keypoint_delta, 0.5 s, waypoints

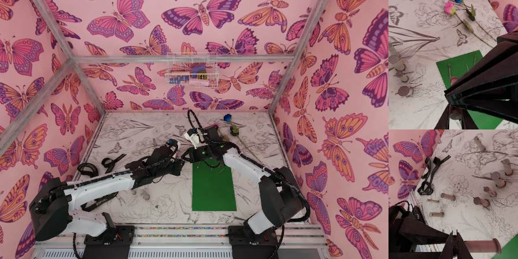R -53 708 414, -81 57 14, 54 66 52, 4. L -61 723 393, 54 64 54, 84 -36 -41, 13. Camera 882, 0 78 63, 100 1 0

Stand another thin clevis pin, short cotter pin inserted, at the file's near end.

R501504491503503509498496506 L499502497491507503513497493
